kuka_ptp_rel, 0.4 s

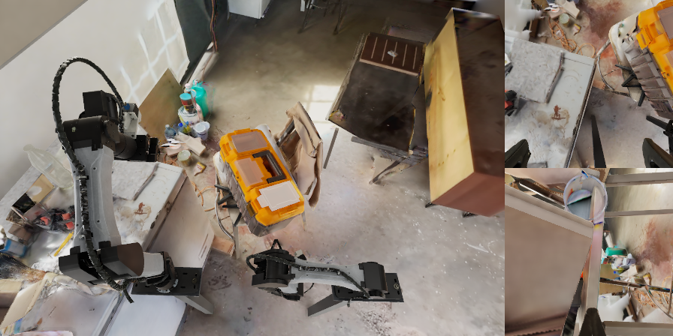R joints 85 179 57 84 83 119, 188 -48 -170, 100 1 -7, -7 -17 -98, 0. L joints 13 78 99 -84 5 12, 279 360 312, 46 1 -89, 1 -100 -1, 93. Camera -151 34 910, 54 2 -84, 3 -100 -1

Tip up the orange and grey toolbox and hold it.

R: PTP_REL {A1 -1.20, A2 2.00, A3 4.39, A4 0.90, A5 1.33, A6 -0.08}
